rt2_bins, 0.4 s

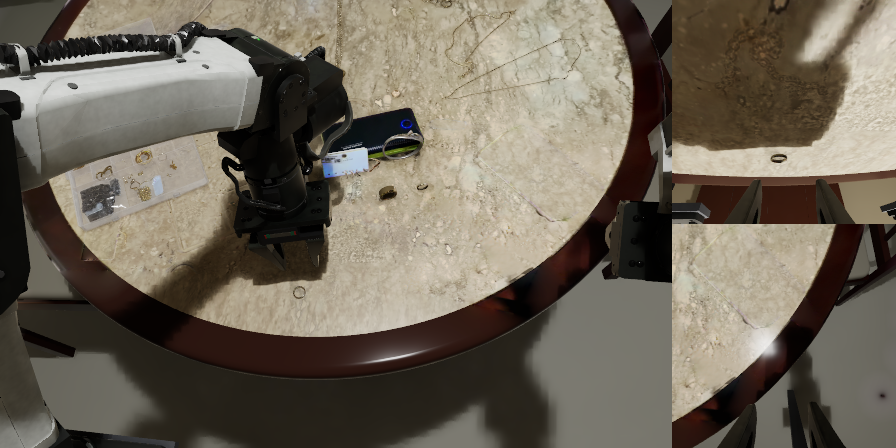R 275 -260 114, 50 -1 -86, 0 -100 1, 35. L 253 93 44, -33 -11 -94, 17 -98 6, 36. Camera 42 -13 568, 44 11 -89, 10 -99 -7

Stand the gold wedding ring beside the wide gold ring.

0 127 127 128 128 128 128 156 128 127 128 127 129 129 159
